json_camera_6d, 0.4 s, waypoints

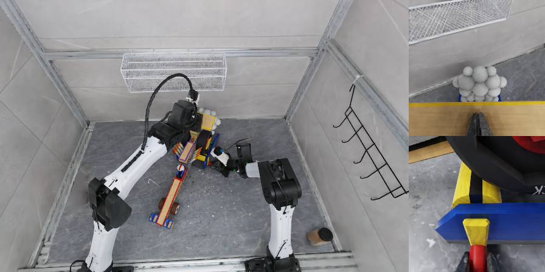R 36 140 1026, -85 5 52, 34 -70 63, 15. L -38 -86 850, 27 -37 89, 95 27 -18, 0. Camera 912, 2 -61 -79
{"right": {"position": [0.036, 0.140, 1.026], "rotation": [-0.394, -0.714, -0.580, 0.339, -0.699, 0.630], "gripper": 0.015}, "left": {"position": [-0.038, -0.086, 0.850], "rotation": [0.171, -0.889, -0.425, 0.946, 0.269, -0.180], "gripper": 0.000}}

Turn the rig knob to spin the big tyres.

{"right": {"position": [0.024, 0.156, 1.004], "rotation": [-0.413, -0.691, -0.593, 0.314, -0.719, 0.620], "gripper": 0.000}, "left": {"position": [-0.039, -0.077, 0.858], "rotation": [0.187, -0.899, -0.397, 0.946, 0.273, -0.174], "gripper": 0.000}}
